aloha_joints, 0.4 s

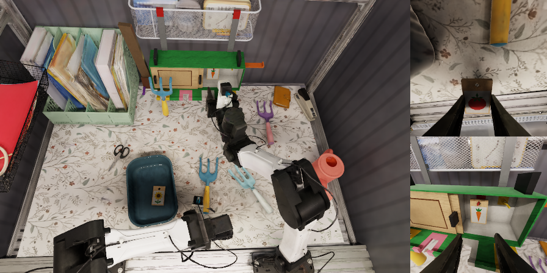R joints 25 113 68 47 16 -1, 541 -100 241, 99 16 1, 16 -99 0, 52. L joints -76 105 70 -54 -6 -67, 89 -13 52, 8 0 -100, -14 -99 -1, 43. Camera 12 -1 908, 46 -7 -89, -4 -100 5
[-1.327, 1.834, 1.228, -0.939, -0.105, -1.177, 0.46, 0.437, 1.979, 1.184, 0.819, 0.278, -0.022, 0.55]

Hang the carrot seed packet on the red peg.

[-1.339, 1.861, 1.158, -0.831, -0.107, -1.206, 0.00, 0.437, 1.979, 1.184, 0.819, 0.278, -0.022, 0.54]
